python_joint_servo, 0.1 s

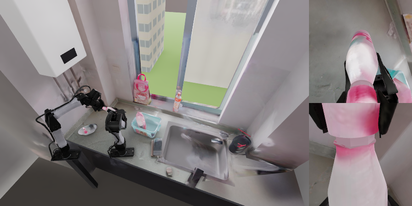R joints -2 85 17 63 -48 -33, 335 -113 182, 68 73 -4, 64 -57 51, 58. L joints -46 99 102 -61 -4 -80, 305 -75 257, 42 -33 -85, 45 -73 51, 31. Camera -594 -474 1165, 72 -4 -70, -5 -100 0
right.servo_j([-0.033, 1.482, 0.305, 1.106, -0.842, -0.581])
right.gripper.move(0.058)
left.servo_j([-0.809, 1.733, 1.772, -1.060, -0.065, -1.390])
left.gripper.move(0.031)

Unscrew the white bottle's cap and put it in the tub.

right.servo_j([-0.034, 1.482, 0.306, 1.120, -0.848, -0.568])
right.gripper.move(0.018)
left.servo_j([-0.809, 1.711, 1.807, -1.117, -0.063, -1.969])
left.gripper.move(0.000)
